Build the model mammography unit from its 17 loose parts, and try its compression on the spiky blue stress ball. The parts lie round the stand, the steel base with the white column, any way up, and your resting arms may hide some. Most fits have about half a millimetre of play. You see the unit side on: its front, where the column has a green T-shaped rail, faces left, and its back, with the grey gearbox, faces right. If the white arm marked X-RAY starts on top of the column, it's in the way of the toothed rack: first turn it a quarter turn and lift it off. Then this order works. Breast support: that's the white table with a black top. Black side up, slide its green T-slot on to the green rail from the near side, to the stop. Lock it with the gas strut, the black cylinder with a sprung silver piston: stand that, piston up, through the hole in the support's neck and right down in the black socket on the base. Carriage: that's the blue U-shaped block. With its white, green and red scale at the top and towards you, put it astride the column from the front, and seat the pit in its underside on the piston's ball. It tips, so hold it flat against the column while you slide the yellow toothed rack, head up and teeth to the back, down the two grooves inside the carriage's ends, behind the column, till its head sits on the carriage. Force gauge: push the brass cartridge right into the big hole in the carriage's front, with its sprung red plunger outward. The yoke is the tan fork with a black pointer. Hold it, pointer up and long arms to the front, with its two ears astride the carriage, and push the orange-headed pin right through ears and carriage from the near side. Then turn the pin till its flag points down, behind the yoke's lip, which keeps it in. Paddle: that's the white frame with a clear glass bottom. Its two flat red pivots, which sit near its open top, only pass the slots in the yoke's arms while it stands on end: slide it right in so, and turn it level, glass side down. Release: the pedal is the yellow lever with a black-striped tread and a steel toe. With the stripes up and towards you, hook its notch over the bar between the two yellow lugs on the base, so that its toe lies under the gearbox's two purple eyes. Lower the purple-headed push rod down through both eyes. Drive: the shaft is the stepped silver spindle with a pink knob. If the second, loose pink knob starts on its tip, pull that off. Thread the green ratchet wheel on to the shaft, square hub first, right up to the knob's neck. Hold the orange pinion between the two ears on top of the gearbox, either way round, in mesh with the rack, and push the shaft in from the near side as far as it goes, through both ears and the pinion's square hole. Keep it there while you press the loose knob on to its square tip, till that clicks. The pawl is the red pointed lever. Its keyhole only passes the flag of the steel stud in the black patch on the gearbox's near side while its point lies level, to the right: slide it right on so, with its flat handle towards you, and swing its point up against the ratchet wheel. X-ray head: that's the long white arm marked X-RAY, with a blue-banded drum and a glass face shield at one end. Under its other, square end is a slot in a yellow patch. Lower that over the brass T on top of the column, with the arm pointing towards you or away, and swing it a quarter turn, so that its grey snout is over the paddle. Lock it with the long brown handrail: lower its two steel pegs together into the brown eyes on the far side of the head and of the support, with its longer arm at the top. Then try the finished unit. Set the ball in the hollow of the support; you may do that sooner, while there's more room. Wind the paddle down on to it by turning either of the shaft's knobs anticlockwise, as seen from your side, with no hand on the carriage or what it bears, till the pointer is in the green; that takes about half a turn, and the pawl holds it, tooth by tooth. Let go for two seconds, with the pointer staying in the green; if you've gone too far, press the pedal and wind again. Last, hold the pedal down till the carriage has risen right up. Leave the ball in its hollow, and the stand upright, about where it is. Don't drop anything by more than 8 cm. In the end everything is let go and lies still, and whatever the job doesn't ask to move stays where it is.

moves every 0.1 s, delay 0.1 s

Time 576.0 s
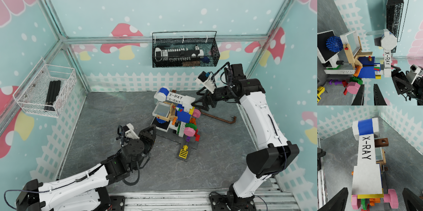C550 R542639376424559529543512589084 L493654347537516592518402510017

R514494489497496501500
R506500491497496501500
R500504493496496501500
R500503495497497501500
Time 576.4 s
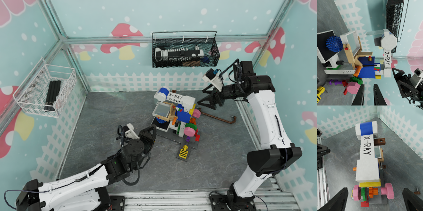C550 R546635374424559529543511590084 L493654347537516592518402510017

R500503497498497501500
R500501498499497501500
hold
hold
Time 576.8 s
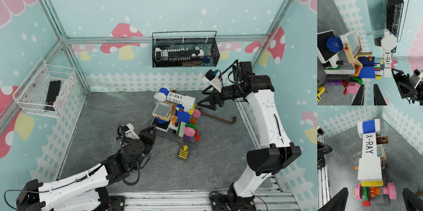C550 R546636373423559526541513590084 L493654347537516592518402510017

hold
hold
hold
hold
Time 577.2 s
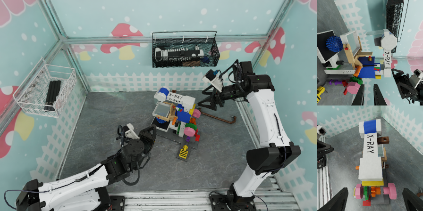C550 R546636373423558525539513591084 L493654347537516592518402510017

hold
R506514502500500501500 L496498489
R512527503501499502500 L492497478
R517539503501498503500 L487496469500500500500
R512524502504497503500 L486501479
R510517502509497505500 L483506481498497503500
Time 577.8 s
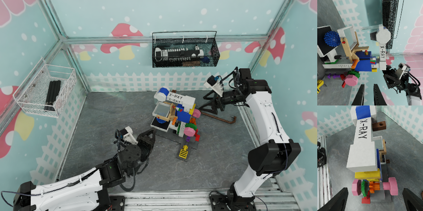C550 R551647374422559522540520589084 L493651340541513590516401507017

R509517502511496506500 L483509479497496504500
R513529501510497507500 L481508472497497504500
R514532503512497508500 L484507481498496503500
R513532502514498509500 L486509494498494504500
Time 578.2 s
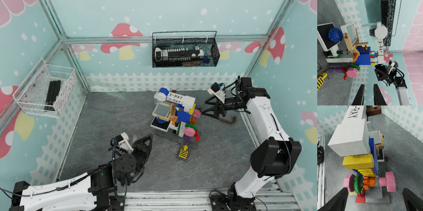C550 R555657374418553523538520590084 L490649331543513589515401507017

R512529502516498510500 L490509502499494504500
R511527499517498508500 L493509503499496503500
R510527498517498507500 L495506502499497502500
R510528495516499505500 L496506501499498502500
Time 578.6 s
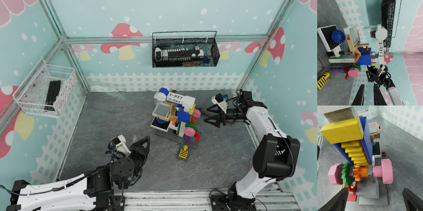C550 R561671374414543526537517591084 L488650330540514591516402508017

R509529494515499504500 L496505501
R509531494514500502500 L498504501
R508532495514500501500 L499502501
R505536494512500501500
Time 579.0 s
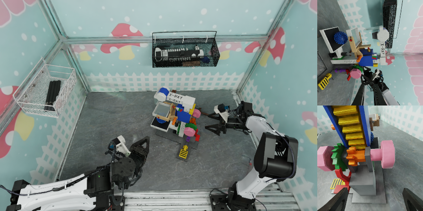C550 R564683372412537531537511592084 L487651330539516591517402509017

R502539493510500502500
R500540493508500502500
R500529496506501501500
R497521495506500501500
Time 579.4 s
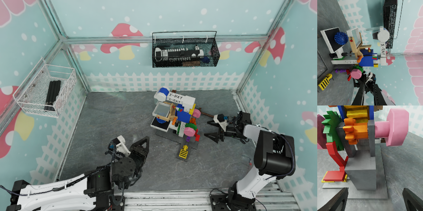C550 R565696368412533534538506592084 L487651331538516591518402509017

R495516494506500502500
R493517491503500503500
R492517490
R493513492
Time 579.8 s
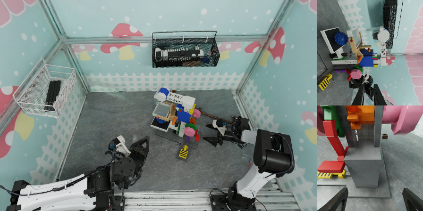C550 R565701367412531536538501592084 L487651331538516591518402510017

R494511493
R493510493500500502500
R493511492
R492511491499499503500
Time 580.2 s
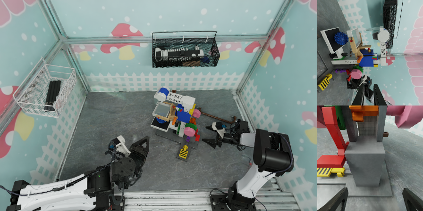C550 R564704366412530538539499592084 L487651331538516591518402510017

R492510491498499503500
R492508492498499502500
R493505493
R493504494
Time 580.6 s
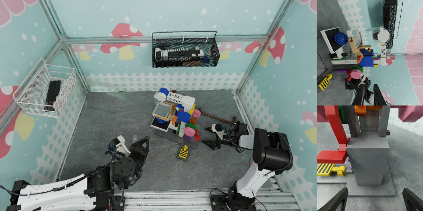C550 R564706365412528538539499592084 L487651331538516591518402510017

R494504493
R494504493497499501500
R494505492497499501500
R495504494
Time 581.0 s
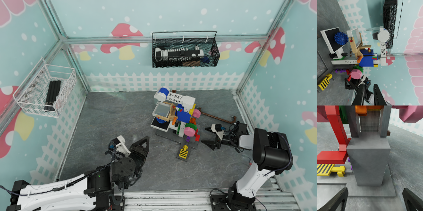C550 R563706365412528538539500592084 L487651331538516591518402510017

R497502496
hold
hold
hold
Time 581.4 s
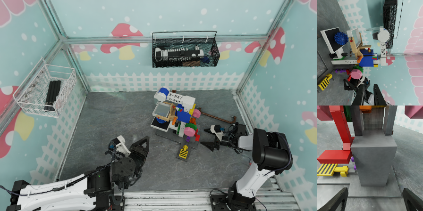C550 R562707363411528537539502592084 L487651331538516591518402510017

R490502504
R482505507
R478506509
R488506511501502498500
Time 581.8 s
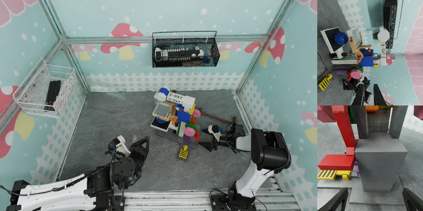C550 R557707363410527534536503593084 L487651331538516591518402510017

R493504514502503498500
R495503515503504498500
R493505513502503498500
R494505511502503497500
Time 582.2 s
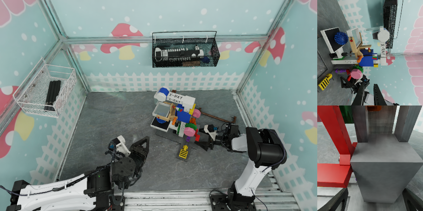C550 R553709364409527533535503594084 L487651331538516591518402510017

R496504511502504497500
R496504511501504497500
R496505510501504498500
R496505510501503498500
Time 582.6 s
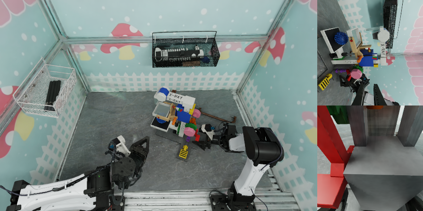C550 R550709366410527533535502594084 L487651331538516591518402510017

R499504509501503498500
R501503508501503498500
R503502508502504498500
R503502507502503498500
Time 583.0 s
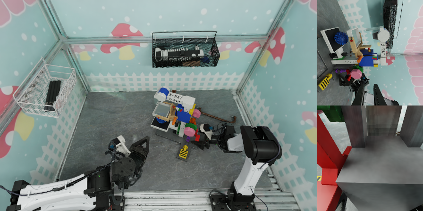C550 R549710366410527533535503594084 L487651331538516591518402510017

R503503506501503497500
R503503506501503497500
R502503505501503498500
R501502504
